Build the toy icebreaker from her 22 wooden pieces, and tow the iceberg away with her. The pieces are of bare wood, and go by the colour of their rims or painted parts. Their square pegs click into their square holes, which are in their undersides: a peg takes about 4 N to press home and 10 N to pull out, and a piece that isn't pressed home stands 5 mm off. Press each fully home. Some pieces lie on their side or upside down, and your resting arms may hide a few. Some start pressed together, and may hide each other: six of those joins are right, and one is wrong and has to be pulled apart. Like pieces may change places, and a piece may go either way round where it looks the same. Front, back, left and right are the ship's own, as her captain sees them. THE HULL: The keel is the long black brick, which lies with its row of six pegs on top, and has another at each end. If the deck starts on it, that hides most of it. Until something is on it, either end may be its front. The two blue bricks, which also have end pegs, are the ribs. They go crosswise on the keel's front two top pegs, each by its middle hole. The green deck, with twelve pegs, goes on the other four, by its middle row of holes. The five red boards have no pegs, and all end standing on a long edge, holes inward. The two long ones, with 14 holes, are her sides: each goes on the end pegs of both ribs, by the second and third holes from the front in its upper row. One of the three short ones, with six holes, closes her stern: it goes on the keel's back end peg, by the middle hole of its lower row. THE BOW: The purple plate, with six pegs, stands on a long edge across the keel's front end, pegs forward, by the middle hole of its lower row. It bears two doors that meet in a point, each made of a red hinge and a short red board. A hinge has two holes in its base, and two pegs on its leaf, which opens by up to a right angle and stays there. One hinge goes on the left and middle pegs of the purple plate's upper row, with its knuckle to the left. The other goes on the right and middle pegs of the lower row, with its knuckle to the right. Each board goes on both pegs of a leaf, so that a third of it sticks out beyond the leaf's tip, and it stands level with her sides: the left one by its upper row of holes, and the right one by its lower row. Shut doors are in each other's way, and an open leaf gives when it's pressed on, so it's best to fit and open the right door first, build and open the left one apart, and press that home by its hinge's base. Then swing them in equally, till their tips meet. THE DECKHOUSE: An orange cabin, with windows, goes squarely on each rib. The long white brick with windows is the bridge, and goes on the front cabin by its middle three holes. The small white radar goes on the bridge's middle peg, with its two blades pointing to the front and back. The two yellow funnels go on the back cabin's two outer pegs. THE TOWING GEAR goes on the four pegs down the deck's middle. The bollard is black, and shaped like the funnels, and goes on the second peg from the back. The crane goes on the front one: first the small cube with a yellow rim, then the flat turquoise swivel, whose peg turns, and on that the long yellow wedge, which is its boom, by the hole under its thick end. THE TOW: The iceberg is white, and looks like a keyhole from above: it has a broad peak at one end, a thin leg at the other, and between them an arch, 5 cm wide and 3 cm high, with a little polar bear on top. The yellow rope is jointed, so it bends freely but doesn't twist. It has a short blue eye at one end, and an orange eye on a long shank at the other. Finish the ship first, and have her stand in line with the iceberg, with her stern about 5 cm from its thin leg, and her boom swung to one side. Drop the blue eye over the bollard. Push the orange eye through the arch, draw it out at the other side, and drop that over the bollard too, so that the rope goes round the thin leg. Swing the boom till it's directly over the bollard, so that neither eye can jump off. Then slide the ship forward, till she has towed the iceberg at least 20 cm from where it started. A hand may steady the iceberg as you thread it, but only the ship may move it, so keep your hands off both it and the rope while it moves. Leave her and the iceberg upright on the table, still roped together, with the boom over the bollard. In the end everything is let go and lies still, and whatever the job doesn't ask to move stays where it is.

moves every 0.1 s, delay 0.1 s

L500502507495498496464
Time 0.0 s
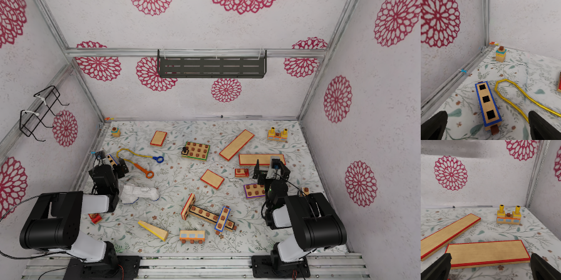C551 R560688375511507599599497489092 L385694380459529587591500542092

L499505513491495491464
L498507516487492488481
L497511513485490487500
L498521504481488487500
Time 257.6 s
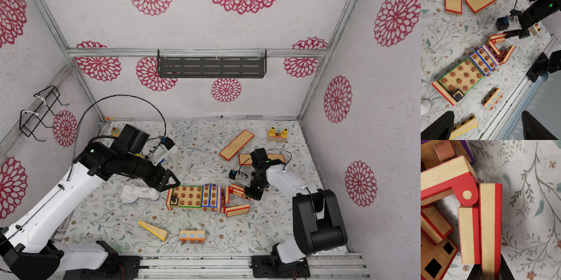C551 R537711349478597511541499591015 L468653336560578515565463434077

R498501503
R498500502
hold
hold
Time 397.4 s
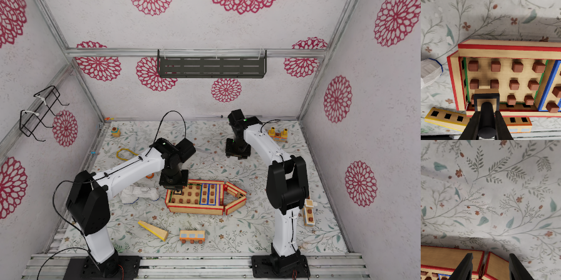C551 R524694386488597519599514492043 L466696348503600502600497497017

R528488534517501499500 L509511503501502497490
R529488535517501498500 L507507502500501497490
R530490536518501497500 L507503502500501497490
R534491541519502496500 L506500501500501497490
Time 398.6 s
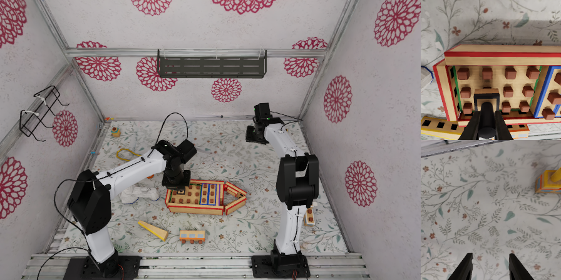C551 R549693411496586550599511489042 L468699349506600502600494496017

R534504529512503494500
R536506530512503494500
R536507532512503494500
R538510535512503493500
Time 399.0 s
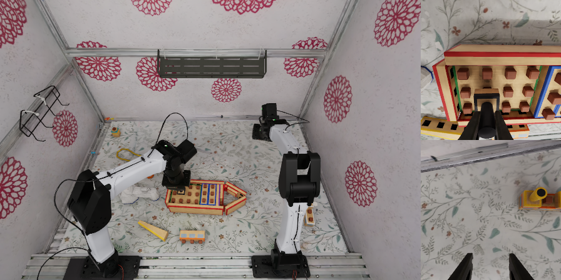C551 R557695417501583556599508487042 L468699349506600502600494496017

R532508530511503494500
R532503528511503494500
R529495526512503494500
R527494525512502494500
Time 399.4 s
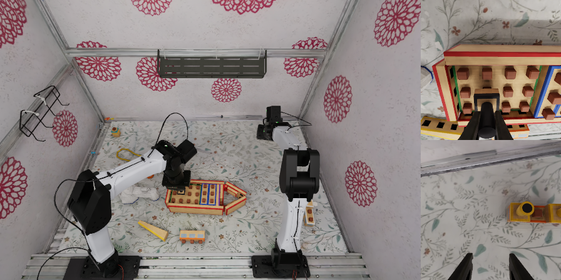C551 R565700424505580560599505485042 L468699349506600502600494496017

R526495523511502495500
R524495521510502495500
R521494519509502496500
R519493518509502496500
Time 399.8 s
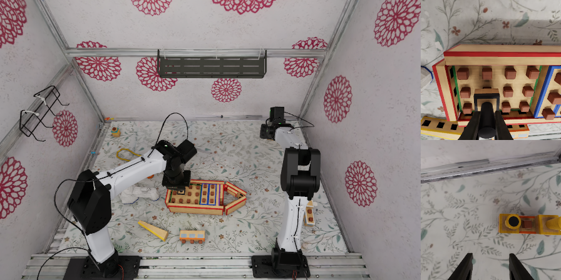C551 R570702427508577563599503484042 L468699349506600502600494496017

R518492518509502496500
R519492517509503496500
R519493517509503496500
R517492515508502497500
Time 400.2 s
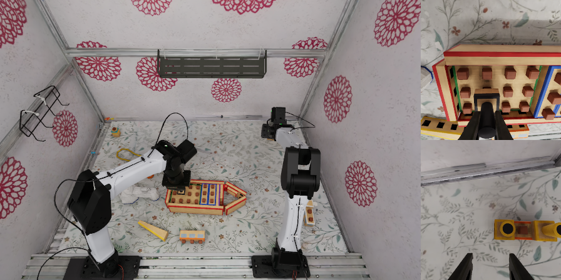C551 R572702428509576564599502484042 L468699349506600502600494496017

R515492513507502497500
R513491512507502497500
R512491512507502497500
R511491511507502498500
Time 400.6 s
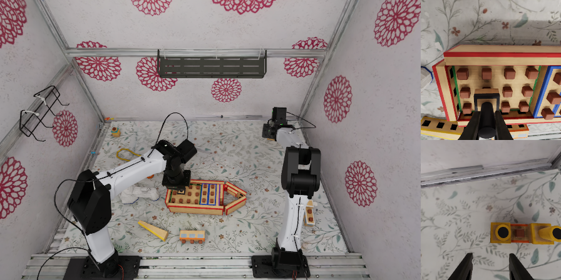C551 R573702429510575565599501483042 L468698349507600502600494496017

R511492511506502498500
R510493509505501498500
R507495507504501498500
R503497504
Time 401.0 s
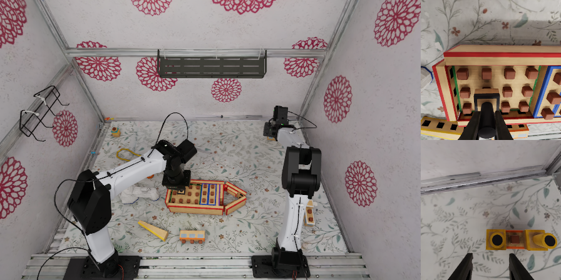C551 R575701431512572568598500482042 L468698349507600503600494496017

R500498502
hold
R499501499
R499502498
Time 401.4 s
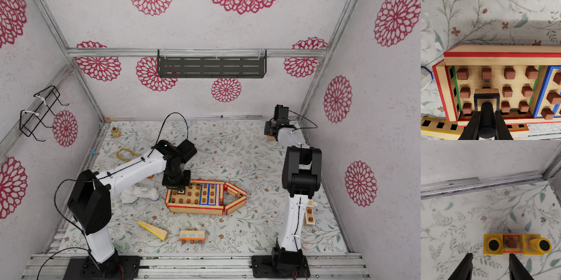C551 R576700432513571570598500482042 L468698349507600503600493496017

R499502498
R499501499
R499502498
R500502498
R500502499
R500502498
R499502499
R499502499 L500501500
R500501499 L500502499
R500501499 L500502499
R500501499 L499502499
R499502499 L499502500
R500502499 L499502500
R500501499 L499502500
L499503500
R499501499 L499503500
L499504500
L499505499
L499506499
L498506499
L499504499
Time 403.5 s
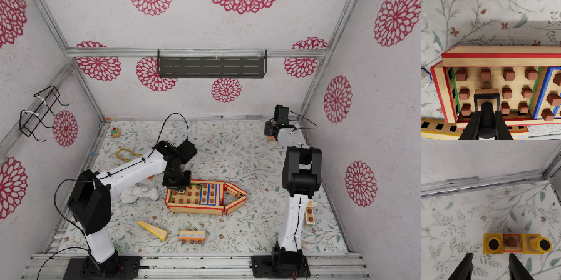C551 R576700432513571569598500482042 L468699349507600503600493495017

L499504499
L499503499
L499503499
L498503498
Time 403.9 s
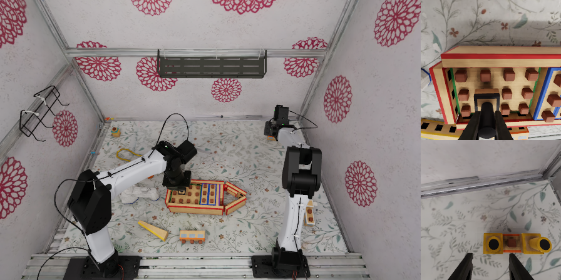C551 R576700432513571569598500482042 L468700349507600503600493495017

L499502499
L499502499
L499502499
L499502499
L499502499
L499502499
L499502499
L499502499
L499502499
L499502499
L498502498
L498502498
L498502498
L498502498
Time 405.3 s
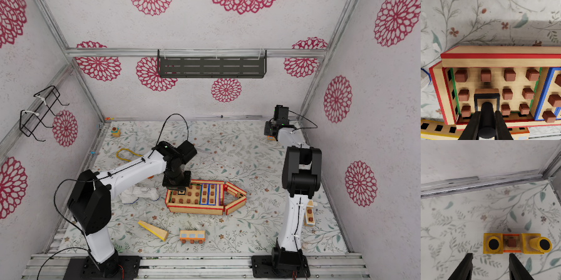C551 R576700432513571569598500482042 L468700349507600503600493495017

L499502498
L499502498
L499502498
L498502498
L498502498
L498502498
L498502498
L498502498
L498502498
L498502498
L499502498
L498500498
L498499498
L498499498
L498500498
L498501498
L498502498
L498502498
L498502497
L498502497
L499501498
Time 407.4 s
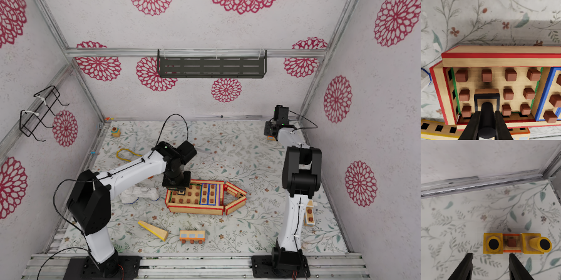C551 R576700432513571569598500482042 L468701349507600503600493495017

L499497499
L499497499
L499497499
L500497499
L500497499
L500497499
L499497499
hold
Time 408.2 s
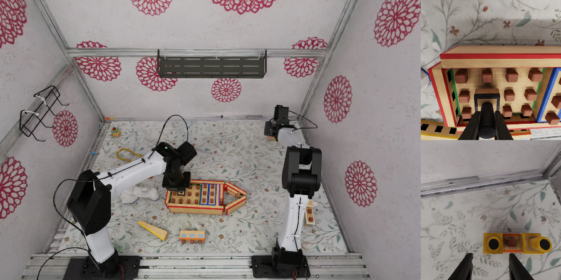C551 R576700432513571569598500482042 L468700349507600503600493495017

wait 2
L500502500
L499505500
L498510498500500502490
L497514497499500504490
L495518495497500505490
L493521493496500506490
L493519492496500505490
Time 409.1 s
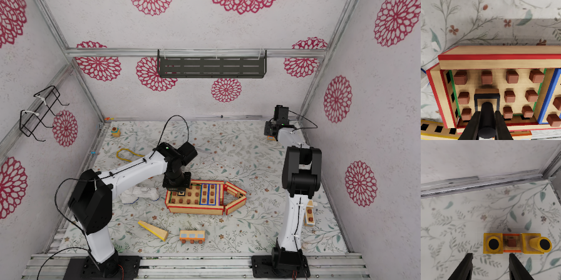C551 R576700432513571569598500482042 L468701349506600502600494495017

L493518492496500505490
L493517492496500505490
L494514494498500503490
L496510496499500502490
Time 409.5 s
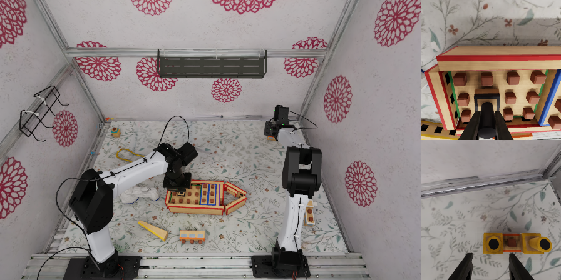C551 R576700432513571569598500482042 L468702349505600502600495495017

L498505498501500501490
L500500500502500499490
hold
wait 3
R502505503 L500501500502500499522
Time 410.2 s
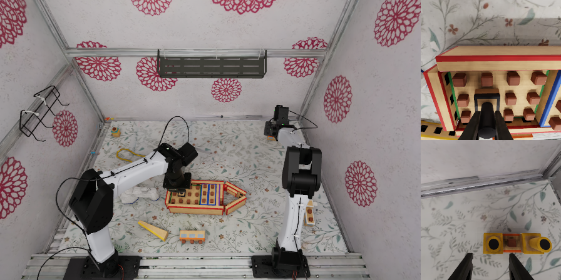C551 R576700432513571569598500482042 L468702349505600502600495495017

R503510505499501501500 L500501500501500500522
R503513507 L500500501501500500519
R503513509 L503497504
R503505509 L503497505
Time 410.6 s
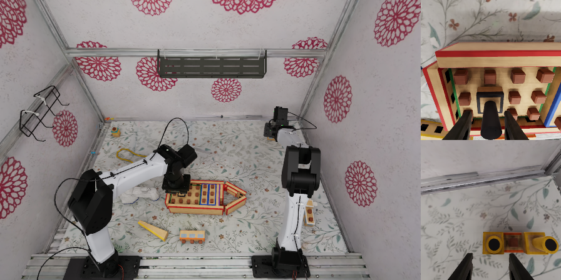C551 R576704432513573567598499482042 L467703347505600501600495495038

R503498511 L503497505
R503495513503501500500 L503497505
R503497514503501500500 L503497505
R504500514 L503497504
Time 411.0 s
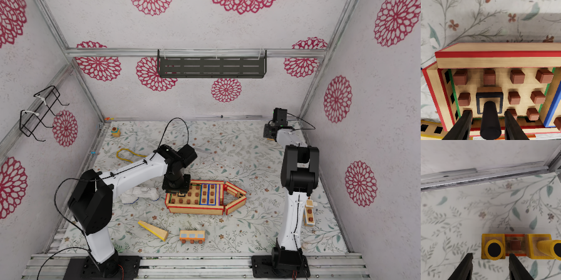C551 R577706434513573567598499482042 L467703348505600502600495495038

R503501510 L502497504
R503499508 L502497503
R503496507 L502497502
R503494507 L502497502
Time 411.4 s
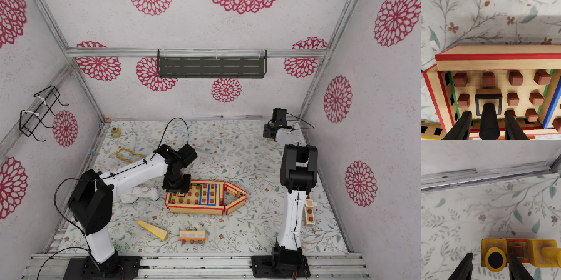C551 R577708434513574567598499482042 L467703348505600503600495495038

R503495507 L501498501
R503495506
R503497505
R502498503
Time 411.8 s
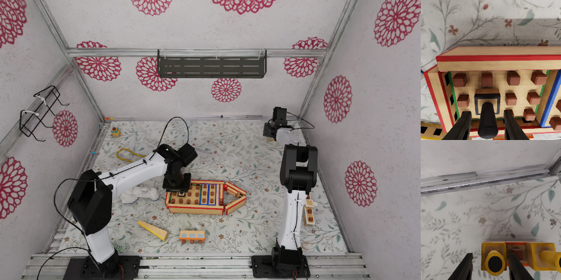C551 R577707436513573568598499482042 L468702349506600503600494495038

hold
hold
R500500500501500500460
R500500500501500500460
